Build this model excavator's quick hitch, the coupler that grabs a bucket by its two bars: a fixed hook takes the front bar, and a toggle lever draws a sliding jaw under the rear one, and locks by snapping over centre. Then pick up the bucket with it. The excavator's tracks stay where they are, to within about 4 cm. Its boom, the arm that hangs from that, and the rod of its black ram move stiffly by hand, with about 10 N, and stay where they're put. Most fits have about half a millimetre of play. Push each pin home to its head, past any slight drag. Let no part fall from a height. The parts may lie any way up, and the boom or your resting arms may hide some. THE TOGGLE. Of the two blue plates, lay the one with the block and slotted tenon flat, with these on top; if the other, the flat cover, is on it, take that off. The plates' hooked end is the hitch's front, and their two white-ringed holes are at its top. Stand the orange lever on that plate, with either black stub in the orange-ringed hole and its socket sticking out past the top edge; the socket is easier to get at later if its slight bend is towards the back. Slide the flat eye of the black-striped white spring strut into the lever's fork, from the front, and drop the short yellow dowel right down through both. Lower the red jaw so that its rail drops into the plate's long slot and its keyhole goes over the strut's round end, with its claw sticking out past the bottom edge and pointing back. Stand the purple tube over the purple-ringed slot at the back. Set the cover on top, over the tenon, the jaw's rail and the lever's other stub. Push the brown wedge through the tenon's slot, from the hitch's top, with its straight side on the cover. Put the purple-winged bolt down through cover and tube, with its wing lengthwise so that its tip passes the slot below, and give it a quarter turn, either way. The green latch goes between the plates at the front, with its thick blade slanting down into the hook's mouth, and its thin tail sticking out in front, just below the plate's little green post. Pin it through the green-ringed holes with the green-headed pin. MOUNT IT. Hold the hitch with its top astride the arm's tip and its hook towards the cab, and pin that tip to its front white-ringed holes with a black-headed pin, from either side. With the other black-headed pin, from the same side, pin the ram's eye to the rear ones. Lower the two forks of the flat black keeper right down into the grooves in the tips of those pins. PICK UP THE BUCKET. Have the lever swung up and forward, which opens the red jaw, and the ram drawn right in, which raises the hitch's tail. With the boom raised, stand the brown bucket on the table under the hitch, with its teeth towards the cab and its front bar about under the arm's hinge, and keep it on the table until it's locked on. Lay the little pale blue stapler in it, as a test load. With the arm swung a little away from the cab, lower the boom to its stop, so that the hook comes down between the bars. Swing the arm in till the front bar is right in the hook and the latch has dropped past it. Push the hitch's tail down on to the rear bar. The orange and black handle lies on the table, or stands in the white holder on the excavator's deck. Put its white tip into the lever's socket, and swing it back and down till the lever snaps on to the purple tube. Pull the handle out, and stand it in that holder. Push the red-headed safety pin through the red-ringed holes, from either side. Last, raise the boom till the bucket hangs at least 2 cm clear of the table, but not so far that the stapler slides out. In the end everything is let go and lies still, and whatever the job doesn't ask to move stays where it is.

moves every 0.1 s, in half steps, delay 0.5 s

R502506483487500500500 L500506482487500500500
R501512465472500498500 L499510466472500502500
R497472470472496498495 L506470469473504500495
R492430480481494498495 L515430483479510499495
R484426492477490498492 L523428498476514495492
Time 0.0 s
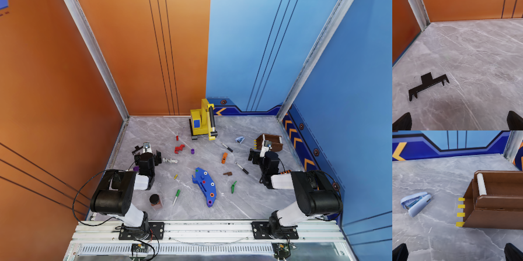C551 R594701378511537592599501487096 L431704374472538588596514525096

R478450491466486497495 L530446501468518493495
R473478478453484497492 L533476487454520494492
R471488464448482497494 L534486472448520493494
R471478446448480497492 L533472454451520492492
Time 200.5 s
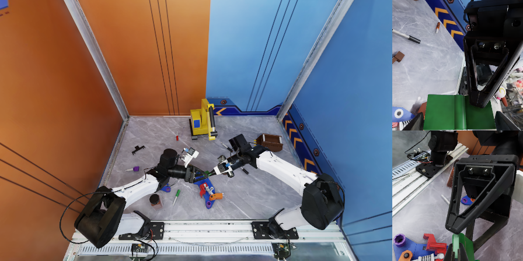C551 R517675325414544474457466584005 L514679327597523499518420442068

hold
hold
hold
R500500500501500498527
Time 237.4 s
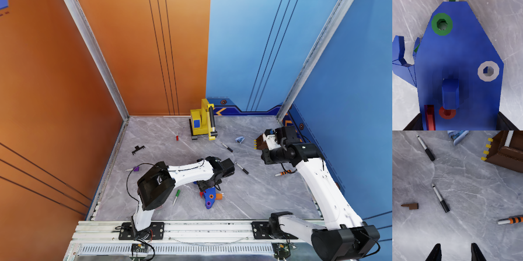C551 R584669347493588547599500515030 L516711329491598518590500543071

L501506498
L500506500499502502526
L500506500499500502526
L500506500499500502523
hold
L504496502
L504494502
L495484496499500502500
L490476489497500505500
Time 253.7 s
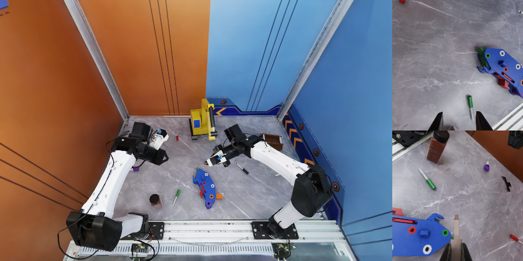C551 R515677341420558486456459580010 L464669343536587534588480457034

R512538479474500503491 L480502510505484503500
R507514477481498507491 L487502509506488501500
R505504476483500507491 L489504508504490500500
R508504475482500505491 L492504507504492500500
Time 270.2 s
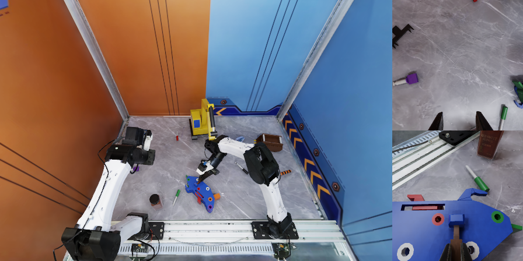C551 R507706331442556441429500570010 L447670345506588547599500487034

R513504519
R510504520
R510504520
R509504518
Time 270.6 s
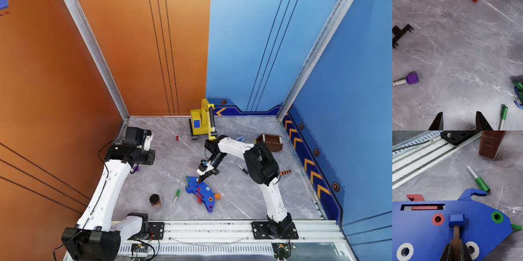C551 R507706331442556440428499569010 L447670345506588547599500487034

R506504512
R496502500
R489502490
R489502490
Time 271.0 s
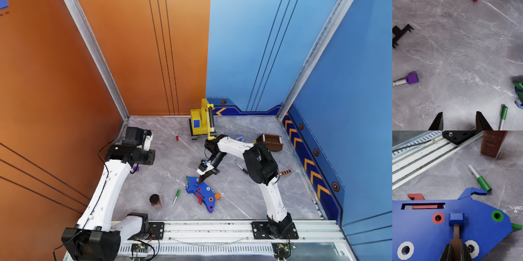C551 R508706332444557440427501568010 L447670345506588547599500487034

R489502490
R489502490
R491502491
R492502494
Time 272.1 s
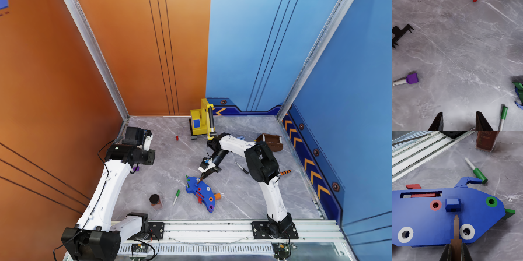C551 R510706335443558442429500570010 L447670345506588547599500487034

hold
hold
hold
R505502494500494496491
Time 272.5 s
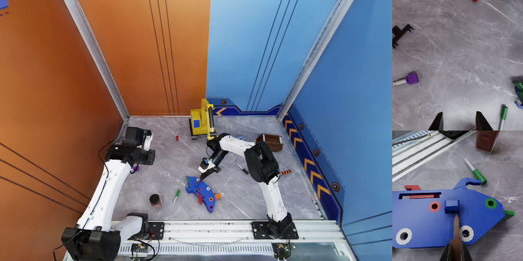C551 R509706335442558442429499570010 L447670345506588547599500487034

R510504489500490496491
R509506491501490494491
R505506494501490494491
R507506495499492493491
R507506495500492491491
R507506495498494490491
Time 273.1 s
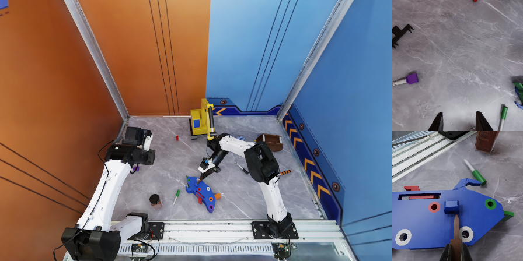C551 R509706335442557442429499570010 L447670345506588547599500487034

R507506495498494490490
R507506495498494490491
R507506495498494490491
R509506495497496492491
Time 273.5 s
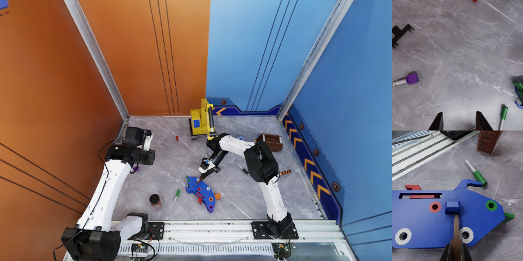C551 R509706335442557441427497569010 L447670345506588547599500487034

R508506497497498492491
R508506497497498492490
R508506497497498492491
R508506497497498492491
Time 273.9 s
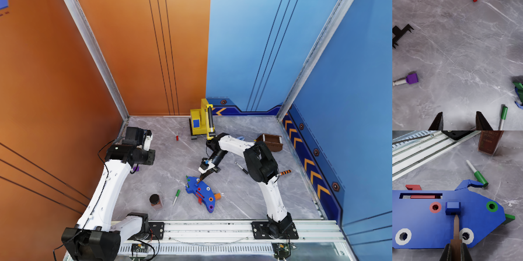C551 R509706334443557441426497568010 L447670345506588547599500487034

R508506497499498493490
R508506497498498495490
R510506498498498495490
R510506498
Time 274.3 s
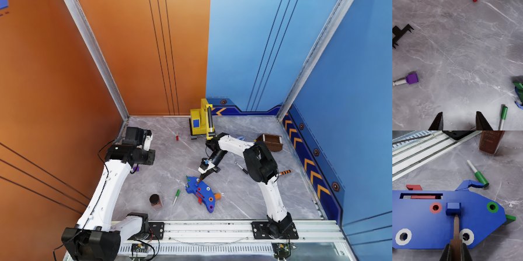C551 R509706334444558441426497567010 L447670345506588547599500487034

R510506498
R508506497
R510506498
R511506496
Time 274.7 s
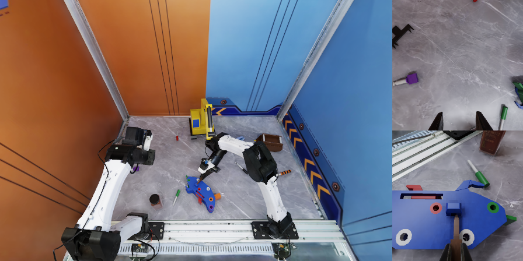C551 R509706334445558440426498567010 L447670345506588547599500487034

R512506494
R512506494
R512506494498500495490
R512506494498500495490
R512506494498500495490
R512504494496500494490
R512504494
R512504494
R512504494
R512504494
R512504494
R512504494
R512504494
R512504494
R512504493
R516504490
R516504490
R516504490495502496491
R516504490495502496491
R516504490495500496491
R516504490496500494491
R516504490496502494491
R516504490496502494491
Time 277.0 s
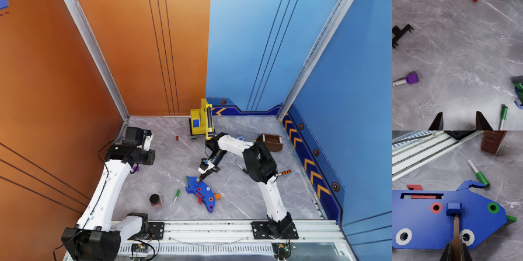C551 R509706334445558440425497566010 L447670345506588547599500487034

R516504490496502494491
R516504490496502494491
R516504490496502494491
R516504490496502494491
R516504490496502494491
R516504490496502494491
R514504489495502496491
R512504488495502496491
R511504486496502494491
R511506486496502494491
R510506483498502495491
R509504482
R509504482
R509504482499500493491
R509504482499500493491
R509504482499498493491
R509504482499498493491
R509504482499498493491
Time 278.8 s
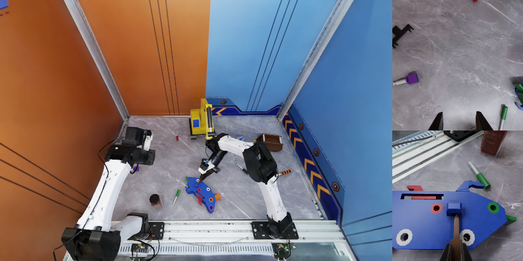C551 R509706333444557440426498567010 L447670345506588547599500487034

R510504483499498493491
R513504482501498494491
R514508480499498493491
R514510480499498493491
R512512484501498494491
R509514486501498494491
R507512490501498494491
R504510491501498494491
R503506493501498494491
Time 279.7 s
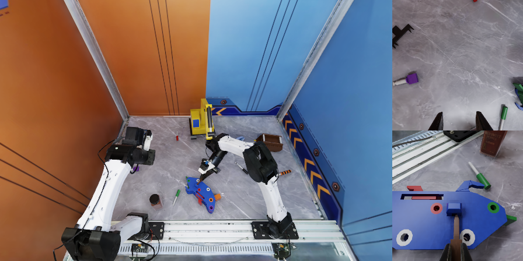C551 R509706333444556440426498567010 L447670345506588547599500487034

R503504493501498494491
R503500493501498494490
R504498491
R507496490
R509496486
R511496486
R515498483
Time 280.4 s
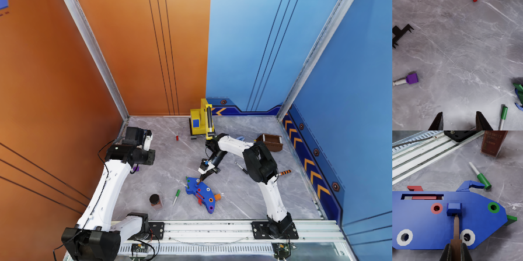C551 R509706333444557439426499567010 L447670345506588547599500487034

R515502483
R515504483
R513508486
R511510490
R508512493
R507514495
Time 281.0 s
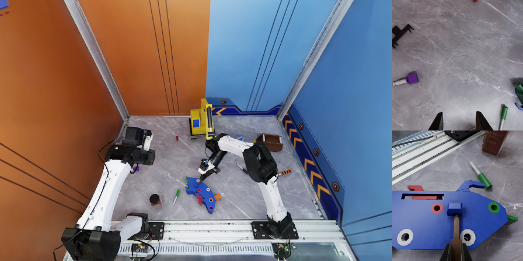C551 R509706333445557439425499567010 L447670345506588547599500487034

R504512495503500495491
R502512496503500495491
R499510497503498495491
R496508498503498493491
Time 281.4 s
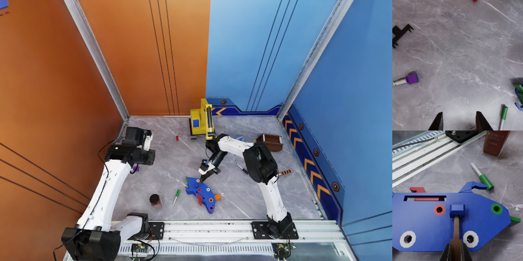C551 R509706332445556439426499567010 L447670345506588547599500487034

R494508499505498494491
R491506500506498496491
R491508500
R491508500
R487508498
R482508496504502502491
R477508489
R474508485
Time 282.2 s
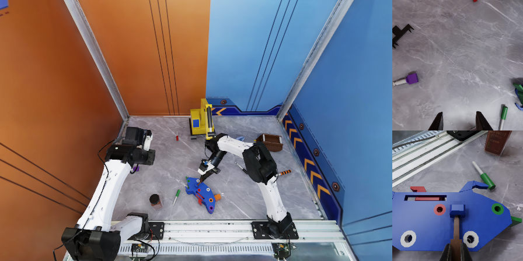C551 R509706332447558438425501566010 L447670345506588547599500487034

R471510482507500503491
R471510477507500503491
R475508477508498502491
R477508478508498502491
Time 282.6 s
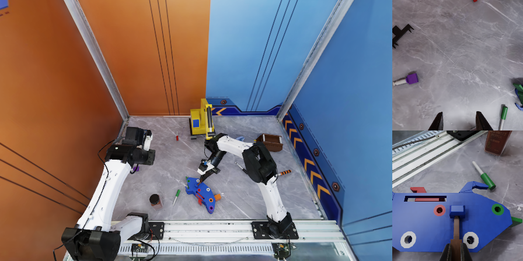C551 R509706332447558438425502566010 L447670345506588547599500487034

R484508483506498501491
R488508488506500501491
R491508491506500501491
R493508492506500501491
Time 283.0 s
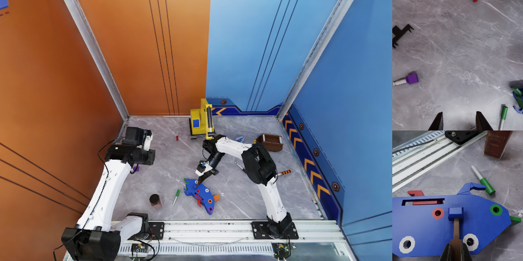C551 R506706330447558438425502567010 L447670345506588547599500487034

R493508492506500501491
R493508492506498501491
R493508492506498501491
R493508492506498501491
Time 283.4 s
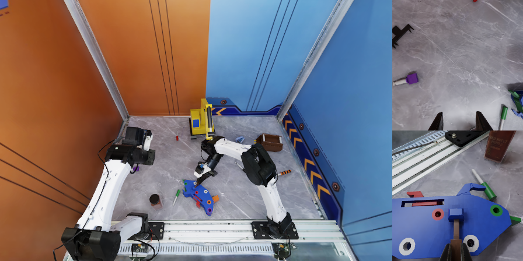C551 R505706328447558438425502566010 L447670345506588547599500487034

R493508492506498501491
R493508492506498501491
R493508492506498501491
R493508492506498501491
R493508492506498501491
R502506492504494502491
R511506492502488501491
R508506502504488502491
R507508512502490501491
R508508511504494502491
R506508510
R507508508
R507508508
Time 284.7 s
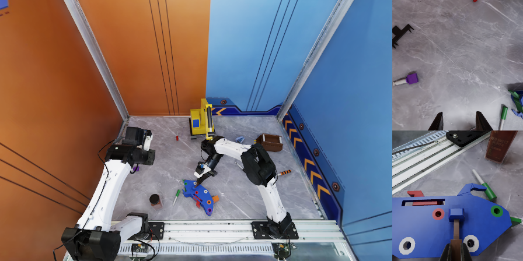C551 R505706328448557437424501565010 L447670345506588547599500487034

R507510508
R507508508
R505508507
R505508507
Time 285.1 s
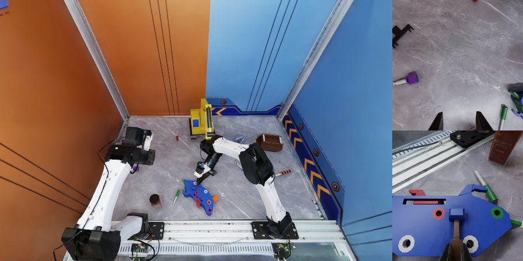C551 R505706328449557435421500562010 L447670345506588547599500487034

R505508507
R505508507
R505508507
R505508507
R505508507
R505508507
R505508507
R505508507
R505508504
R503508504
R505508504
R505508504
R505508504
R505508504
R501508507
R499508511
R499504511
R497498512
R500496509
R506494505
R510496503
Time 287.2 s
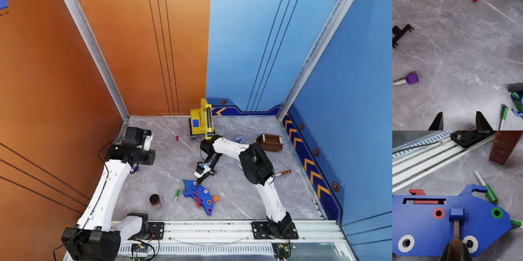C551 R505706328449557435421500562010 L447670345506588547599500487035

R513500500
R514504498
R515510496
R514514498
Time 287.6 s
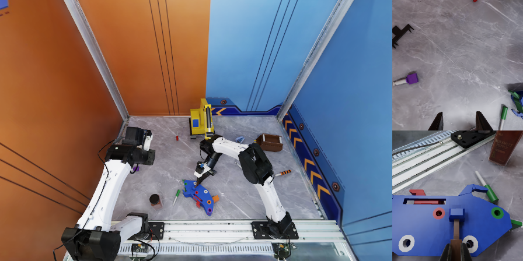C551 R505706328450557435421501561010 L447670345506588547599500487035

R512518499505500494491
R508520502505498494491
R504522506505498494491
R500520509505498494491
R497518512505498494491
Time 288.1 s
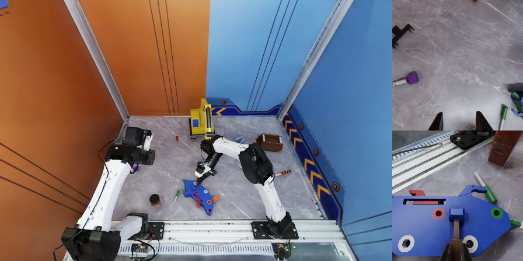C551 R505706328448555435422499562010 L447670345506588547599500487035

R496512513509498495491
R495508515509500495491
R496504513508500497491
R498498513510500498491
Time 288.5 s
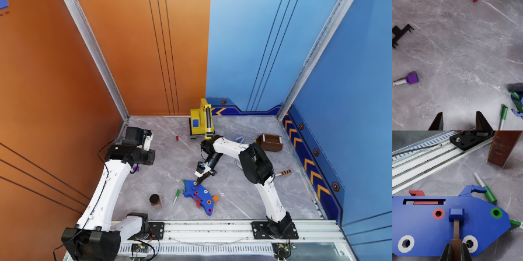C551 R505706328448554434422500562010 L447670345506588547599500487035

R502496510510500498491
R506496505510500498491
R503498504510500498491
R500502504510500498491
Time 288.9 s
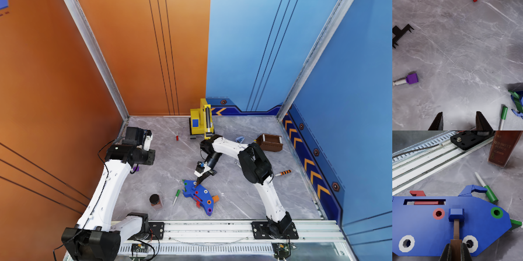C551 R505706328449555434421502562010 L447670345506588547599500487035

R499504502510500498491
R499506502512500499491
R500508500510500498491
R498510499510500498491
R498510499510500498491
R498510499510500498491
R495510497510500498491
R489510495508500497491
R486510489508500497491
R480510482510500498491
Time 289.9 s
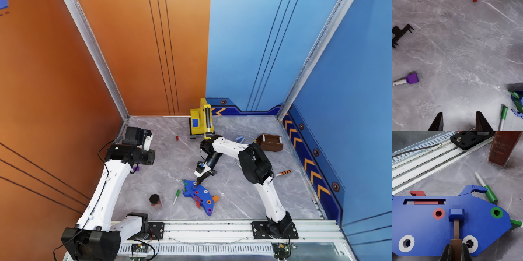C551 R505706328449555434421501562010 L447670345506588547599500487035

R475510477510500498491
R472510471509498500491
R473510469507496499491
R476508466506496501491
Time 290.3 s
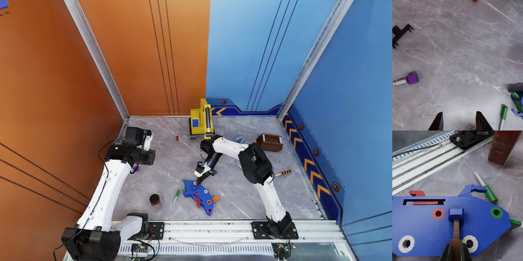C551 R505706328449555434422501562010 L447670345506588547599500487035

R480508473
R483508474
R486508478
R486508478
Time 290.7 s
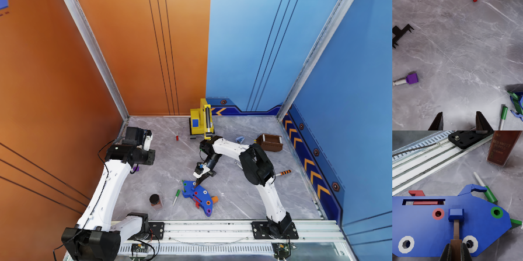C551 R503706327449557436422501563010 L447670345506588547599500487035

R486508478
R486508478
R486508478
R486508478
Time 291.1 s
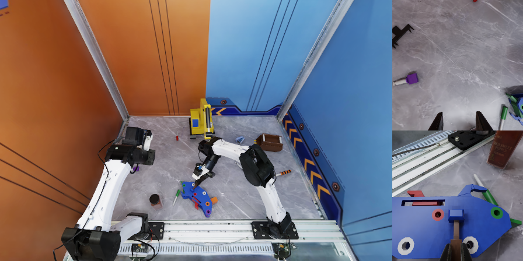C551 R502706326449557436422500563010 L447670345506588547599500487035

R486508478
R486508478
R486508478
R486508478
R486508478
R492508480503494499491
R499508484501492498491
R503508490500492500491
R507508499500492500491
R508508506
R508508511503498499491
R507508508
R505508507
R505508507
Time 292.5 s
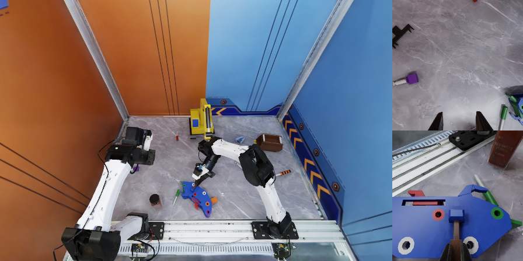C551 R502706326449557436422500562010 L447670345506588547599500487035

R505508507
R505508507
R505508507
R505508507
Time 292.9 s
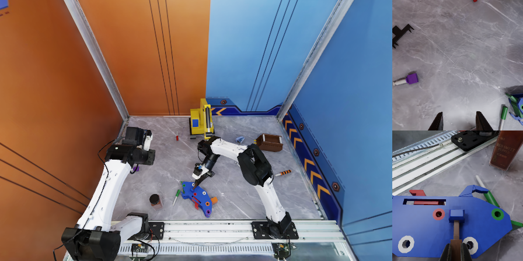C551 R502706326451557434420500560010 L447670345506588547599500487035

R505508507
R505508507
R505508507
R505508507
R507508508
R505508507
R501510503
R494510499503504499491
R488510492
R484510488
R480510482506502501491
R475510474506502501491
R473510469506500501491
R471508464504496500491
R475508468
R482508473
R486508478
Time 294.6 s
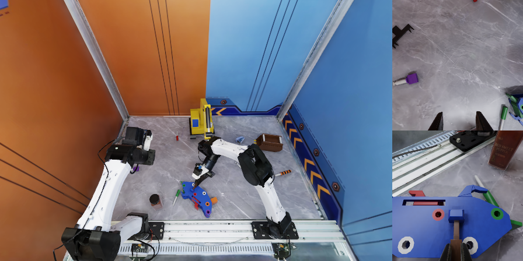C551 R502706326449557435422501562010 L447670345506588547599500487035

R487508481
R487508481
R487508481
R487508481
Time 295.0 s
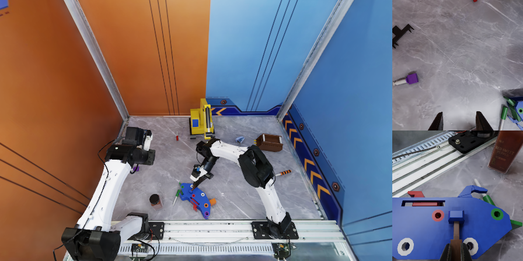C551 R500706324449557436422500562010 L447670345506588547599500487035

R487508481
R487508481
R487508481
R487508481
R487508481
R487508481
R493506483 L499498497498490495510
R498502486501498498491 L498498495498482490510
R499502493 L496494489495466482515
R498500499500500500491 L496490485494454475510
R499500497500500500525 L495484478494438466516
R499500497500500500525 L492474474497426461511
R497488492500500500519 L491468473497416456516
R489470490499502506500 L490466471497412454510
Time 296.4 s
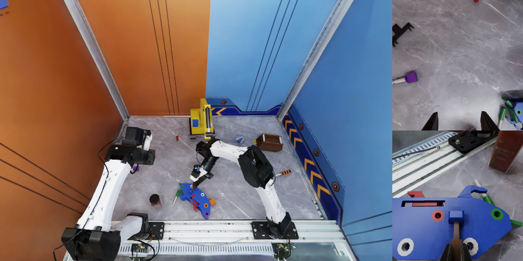C551 R500706324449557436422501562010 L447670345506588547600498491046

R493456479501502507500 L490470471497410452515
R496440467503502508500 L488474470495410451510
R518430444502504505500 L500480473493414450516
R539420428499504502500 L514488476492420452511
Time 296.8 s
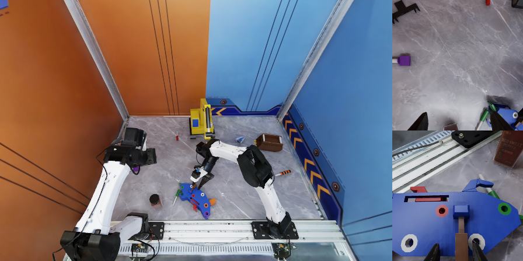C551 R501708323452559435421504561033 L447669342506589546597484519067

R557412432500516491500 L542506478487434454506
R562406445502526481500 L563520479482444454500
R561396470511542472500 L588540474473456458500
R557390487518554467500 L603562465465464463500
